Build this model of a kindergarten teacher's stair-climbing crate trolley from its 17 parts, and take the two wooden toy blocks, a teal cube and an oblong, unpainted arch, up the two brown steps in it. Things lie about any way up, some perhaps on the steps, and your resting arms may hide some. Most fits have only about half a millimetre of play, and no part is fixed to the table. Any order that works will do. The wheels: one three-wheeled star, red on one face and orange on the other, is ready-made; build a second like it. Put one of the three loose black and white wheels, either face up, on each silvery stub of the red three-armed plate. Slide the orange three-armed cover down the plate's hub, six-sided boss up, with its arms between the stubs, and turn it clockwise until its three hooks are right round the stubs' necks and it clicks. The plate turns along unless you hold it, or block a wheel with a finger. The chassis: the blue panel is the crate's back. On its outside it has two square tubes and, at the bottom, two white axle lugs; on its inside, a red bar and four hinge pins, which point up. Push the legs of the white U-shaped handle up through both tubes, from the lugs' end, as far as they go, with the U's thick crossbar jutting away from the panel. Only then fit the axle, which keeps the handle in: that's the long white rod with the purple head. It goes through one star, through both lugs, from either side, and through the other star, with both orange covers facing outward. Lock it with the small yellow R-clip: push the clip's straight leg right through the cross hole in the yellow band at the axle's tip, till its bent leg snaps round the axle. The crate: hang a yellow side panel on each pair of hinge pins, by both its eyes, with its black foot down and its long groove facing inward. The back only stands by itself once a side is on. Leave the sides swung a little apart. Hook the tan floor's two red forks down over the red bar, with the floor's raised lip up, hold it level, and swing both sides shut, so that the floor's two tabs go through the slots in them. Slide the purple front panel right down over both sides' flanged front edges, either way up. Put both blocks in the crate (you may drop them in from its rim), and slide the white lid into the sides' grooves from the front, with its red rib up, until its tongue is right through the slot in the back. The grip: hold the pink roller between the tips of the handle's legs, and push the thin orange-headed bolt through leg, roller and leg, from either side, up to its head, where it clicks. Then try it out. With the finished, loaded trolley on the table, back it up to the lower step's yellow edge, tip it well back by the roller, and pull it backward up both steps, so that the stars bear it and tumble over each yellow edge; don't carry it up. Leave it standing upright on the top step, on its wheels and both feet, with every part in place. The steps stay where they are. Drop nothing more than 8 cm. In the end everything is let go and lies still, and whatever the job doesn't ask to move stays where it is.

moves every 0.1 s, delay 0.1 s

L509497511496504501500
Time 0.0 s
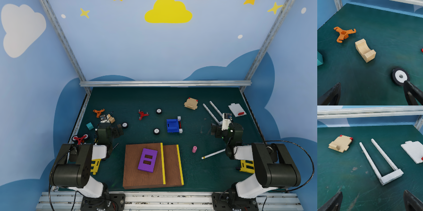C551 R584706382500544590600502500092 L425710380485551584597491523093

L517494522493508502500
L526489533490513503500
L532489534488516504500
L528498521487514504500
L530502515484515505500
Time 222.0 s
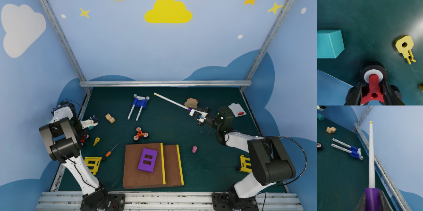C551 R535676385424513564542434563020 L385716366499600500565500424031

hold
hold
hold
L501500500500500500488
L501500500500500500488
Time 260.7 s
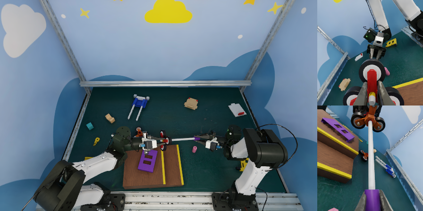C551 R541697353402505517509433574020 L502675338599508514507554416014

R501500502 L508501503
R501500503 L508501504
R501500503 L509501503499501500490
R501500503 L508501503
R501500503 L507500503
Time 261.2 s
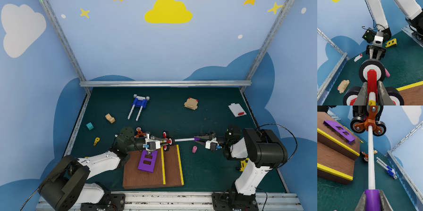C551 R541697352401505516509434574020 L506676338599508514507554416014

R501500503 L505499501
R501500503 L504498501
R501500502 L502498501
R501500503 L502498501
R501501503 L501498500
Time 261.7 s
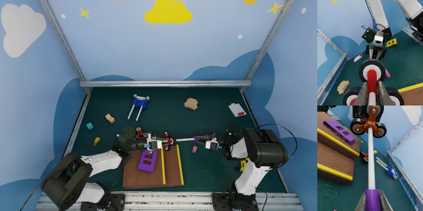C551 R541697352401505516509433574020 L507676339599508513507554416014

R501501503 L501497500
R501501502 L501497500
R501501502 L501498500
R501501502 L500498500
R501501502 L500498500
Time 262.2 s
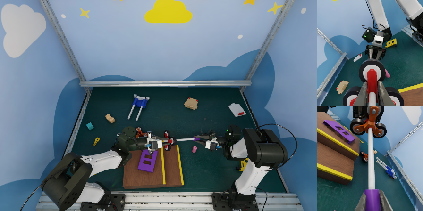C551 R541697352401504516509433574020 L507676339599508513507553416014

R501501502
R501501502
R501501502 L500498499
hold
L499498499
L498497499501499500490
L498497499501499500522
L498497499501499500522
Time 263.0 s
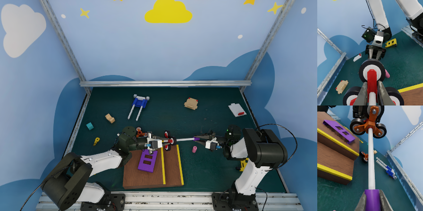C551 R541697353401505516509433574020 L507676339599508513507553415017

L498497499501499500518
R499500496 L497500503
R499500495 L497502504
R499500495 L498503504
R499499495 L495503503
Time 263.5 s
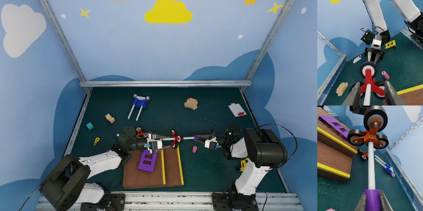C551 R541697354402506519510433573020 L507675337599508512506554416035

R499499495 L492502502
R499500495 L488501501
R500500496 L485503501
R500500497 L487506499
L489509496
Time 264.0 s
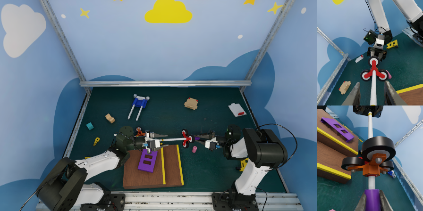C551 R541697353402505517509433574020 L505673338599507514508554417035

L489510496
L488509496
L488508496
L489508495
L492508496
